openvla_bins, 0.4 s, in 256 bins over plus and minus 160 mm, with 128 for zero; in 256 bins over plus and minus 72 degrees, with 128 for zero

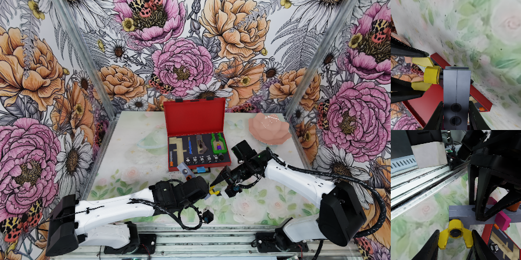R 84 236 739, -78 58 24, -60 -80 1, 41. L 15 237 741, 39 10 92, -71 67 23, 30. Camera 881, 1 -65 -76

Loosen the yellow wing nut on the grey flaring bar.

130 132 127 131 127 139 0 121 134 130 121 130 100 0
